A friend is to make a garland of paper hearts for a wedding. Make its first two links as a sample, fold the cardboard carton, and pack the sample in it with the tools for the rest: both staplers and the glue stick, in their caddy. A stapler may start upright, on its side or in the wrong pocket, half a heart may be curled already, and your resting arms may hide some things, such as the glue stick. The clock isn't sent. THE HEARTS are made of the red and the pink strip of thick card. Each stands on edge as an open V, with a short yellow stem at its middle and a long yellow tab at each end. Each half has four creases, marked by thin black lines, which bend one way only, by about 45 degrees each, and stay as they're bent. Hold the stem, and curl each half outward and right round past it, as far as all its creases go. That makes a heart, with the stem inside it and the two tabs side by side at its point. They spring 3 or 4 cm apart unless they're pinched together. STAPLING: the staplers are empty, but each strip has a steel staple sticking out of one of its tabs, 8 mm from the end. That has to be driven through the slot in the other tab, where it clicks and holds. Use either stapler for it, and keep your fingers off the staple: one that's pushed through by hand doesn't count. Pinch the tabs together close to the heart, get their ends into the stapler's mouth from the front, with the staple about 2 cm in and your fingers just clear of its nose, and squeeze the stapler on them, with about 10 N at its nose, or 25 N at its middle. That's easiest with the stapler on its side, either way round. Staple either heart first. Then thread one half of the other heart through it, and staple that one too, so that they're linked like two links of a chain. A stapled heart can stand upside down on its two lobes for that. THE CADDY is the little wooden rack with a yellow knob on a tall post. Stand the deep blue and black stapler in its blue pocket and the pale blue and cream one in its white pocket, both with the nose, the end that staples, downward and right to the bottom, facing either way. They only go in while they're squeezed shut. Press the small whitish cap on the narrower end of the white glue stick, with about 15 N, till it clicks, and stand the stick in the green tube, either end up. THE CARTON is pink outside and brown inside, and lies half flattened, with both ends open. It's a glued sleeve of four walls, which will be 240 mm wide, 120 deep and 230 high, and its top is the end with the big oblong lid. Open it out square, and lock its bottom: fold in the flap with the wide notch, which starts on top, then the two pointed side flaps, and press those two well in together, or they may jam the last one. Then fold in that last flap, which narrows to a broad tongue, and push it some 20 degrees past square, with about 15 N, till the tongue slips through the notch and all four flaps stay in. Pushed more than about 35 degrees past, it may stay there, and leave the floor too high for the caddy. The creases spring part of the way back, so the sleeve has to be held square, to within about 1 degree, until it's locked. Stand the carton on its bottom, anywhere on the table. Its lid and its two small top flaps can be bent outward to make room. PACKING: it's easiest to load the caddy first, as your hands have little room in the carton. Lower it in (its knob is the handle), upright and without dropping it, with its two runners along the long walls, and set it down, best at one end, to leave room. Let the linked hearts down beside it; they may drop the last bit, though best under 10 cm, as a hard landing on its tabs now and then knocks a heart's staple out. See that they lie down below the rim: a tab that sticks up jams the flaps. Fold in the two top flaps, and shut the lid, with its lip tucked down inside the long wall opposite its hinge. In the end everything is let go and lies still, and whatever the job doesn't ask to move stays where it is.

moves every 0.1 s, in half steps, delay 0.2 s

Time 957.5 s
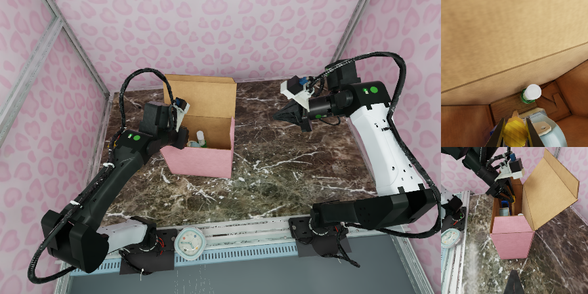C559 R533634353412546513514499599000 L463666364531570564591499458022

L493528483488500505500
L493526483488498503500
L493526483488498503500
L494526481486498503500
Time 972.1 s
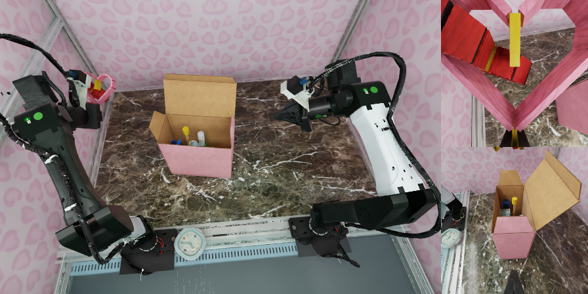C559 R533634353412546513514499599000 L403632360503566575600504493003

L558428461514518501498
L565406463518520502498
L575394468520524502498
L583400471522532502498
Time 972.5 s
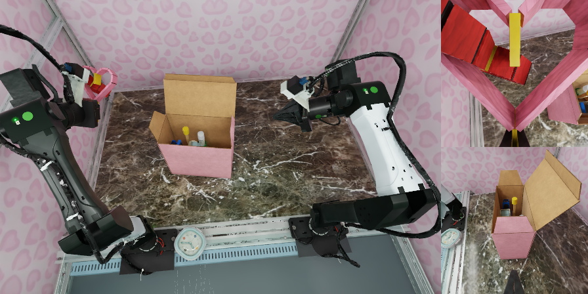C559 R533634353412546513514499599000 L409623355507564576599504487003

L580422477518536500498
L574450482516540499498
L571460490518544500498
L567480496518550500498
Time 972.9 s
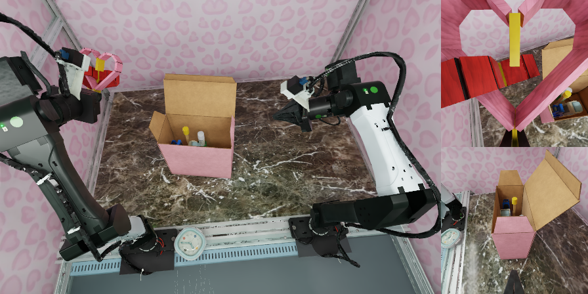C559 R533634353412546513514499599000 L419608351516556581597508476003

L566490500520554502498
L564496507520558502498
L561494511522560502498
L561482511528560504498
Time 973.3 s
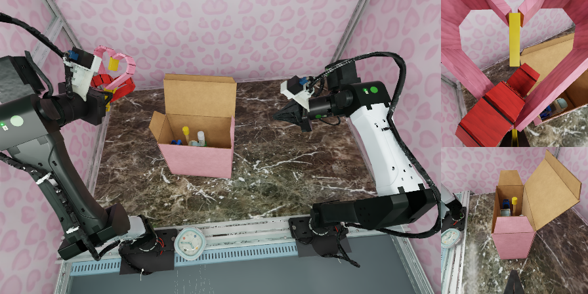C559 R533634353412546513514499599000 L427608350532553579590508457003

L563484511530560503498
L563488509530560503498
L564488507530560503498
L561490511532560505498
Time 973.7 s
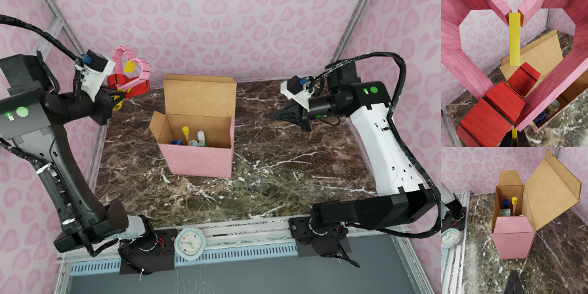C559 R533634353412546513514499599000 L435608352551548571576513437003

L561496511532560505498
L561506511530558505498
L561514509528558504498
L546508506522542502498
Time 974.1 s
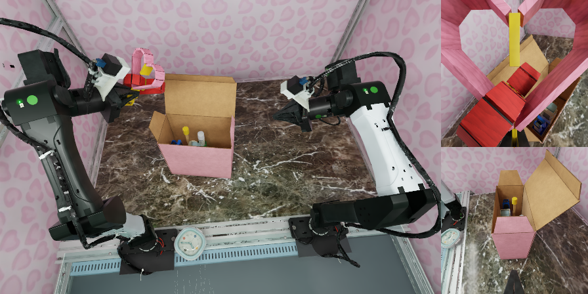C559 R533634353412546513514499599000 L443610355567544560556523421003

L542508506520538502498
L538506501520536500498
L540506501518536500498
L532504501514530497498
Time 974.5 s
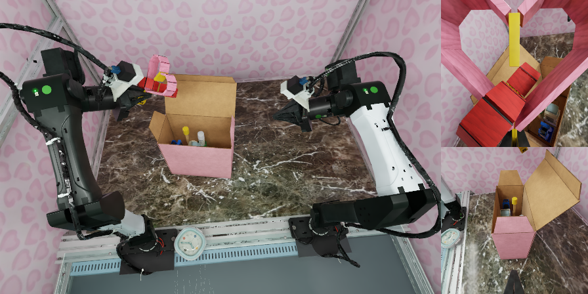C559 R533634353412546513514499599000 L449614357575543549538532413003

L530494499514528497498
L531482495518528498498
L527482492514522495498
L521488490509516493498
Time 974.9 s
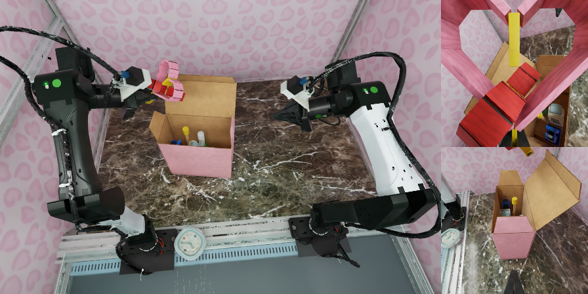C559 R533634353412546513514499599000 L453616359579544542526539411003

L515494487501510490498
L513496489499510488498
L513492489499508488498
L513488487501508488498
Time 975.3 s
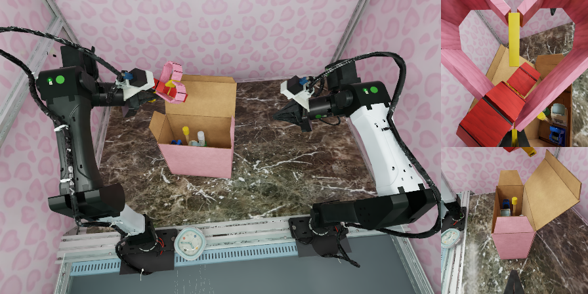C559 R533634353412546513514499599000 L454617359580544540521541411003

L513486487501508488498
L513484487501508488498
L513482487503508488498
L513482487503508488498
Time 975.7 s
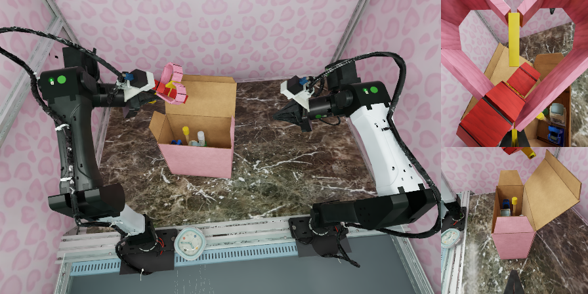C559 R533634353412546513514499599000 L454618360581545539521540411003

L513482487503508488498
L513482487501508488498
L513482487501508488498
L511484489501506490498
L511486491501506490498
L509486491503506492498
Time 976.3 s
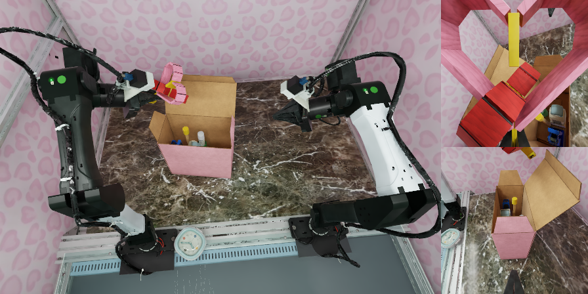C559 R533634353412546513514499599000 L455618359581544538520540411003

L509486491501506492498
L509486491501506492498
L509486493501504492498
L509486493503504492498
L508486495503504492498
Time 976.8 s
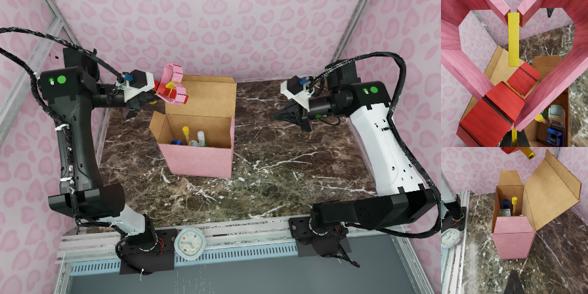C559 R533634353412546513514499599000 L455618359582544538520540411003

L508486495503504492498
L508486495503504492498
L508486495503504492498
L533482495504510498498
L557478495506514505498
L572486498501518510498
L568500508497512516498
L551524518490506521498
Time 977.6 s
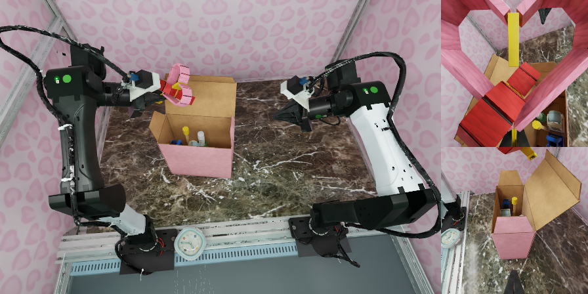C559 R533634353412546513514499599000 L461616357584543532513542410003

L540538522488500525498
L528542521490494527498
L523542516489492529498
L509558515487488533498
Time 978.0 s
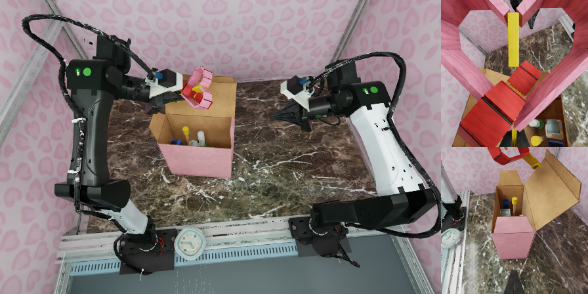C559 R533634353412546513514499599000 L472618357583551523502539408003

L499570516485486535498
L491564515485486529498
L489560515489486531498
L489552515493488532498
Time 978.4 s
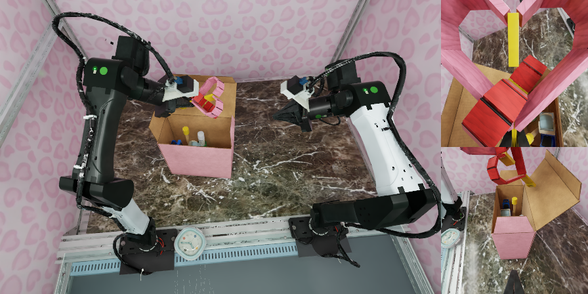C559 R533634353412546513514499599000 L476626357574564520498533406003

L491546513496490528498
L491544515496490528498
L489542515496490526498
L491538515498490524498
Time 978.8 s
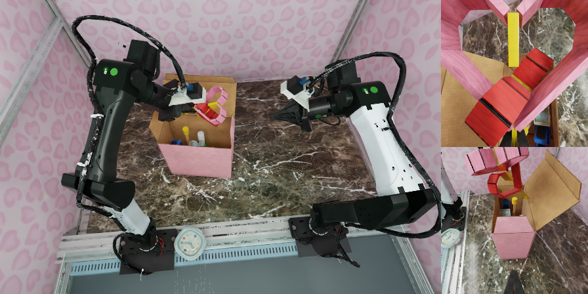C559 R533634353412546513514499599000 L476633358565573520496529404003

L489534513498492522498
L491530513498492518498
L491526515500492518498
L493528513500492518498
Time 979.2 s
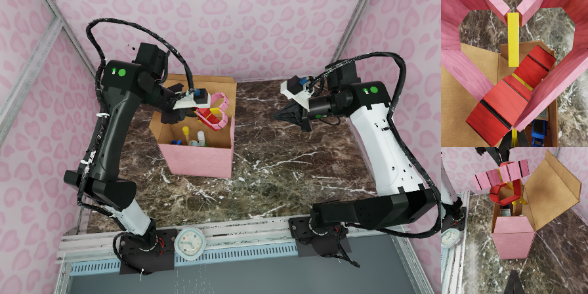C559 R533634353412546513514499599000 L476637358557579520495527404003

L493526515501494516498
L493520515501494512498
L493512515501494508498
L495508516501494506498
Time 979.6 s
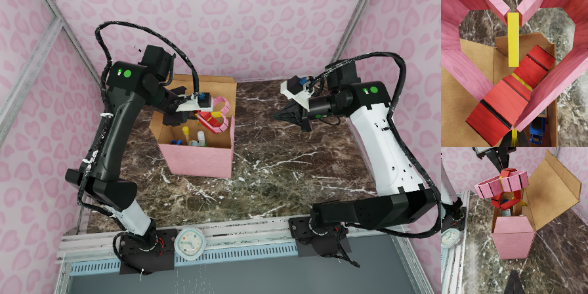C559 R533634353412546513514499599000 L476640358552583520494526404003

L495508514501496506498
L497508514501496506498
L497506514502496504498
L497506512
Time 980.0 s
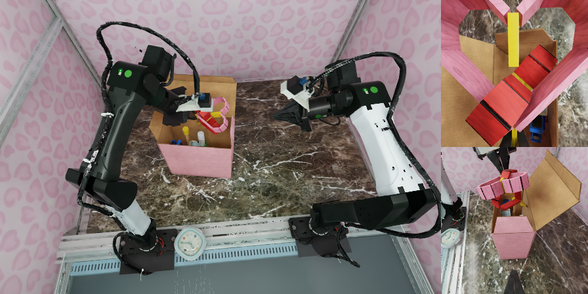C559 R533634353412546513514499599000 L475640358551584520495526404003

L495504512
L495504512
L495504512
L495504512
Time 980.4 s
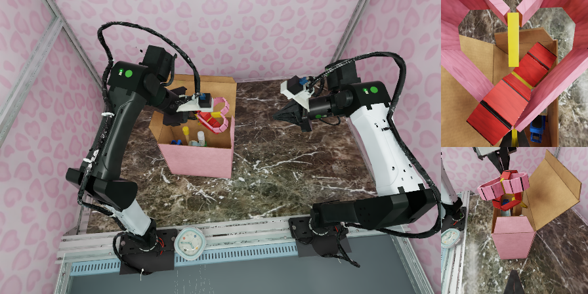C559 R533634353412546513514499599000 L475641358550584520495526404003

L495504512
L495504512
L495504512
L495504512
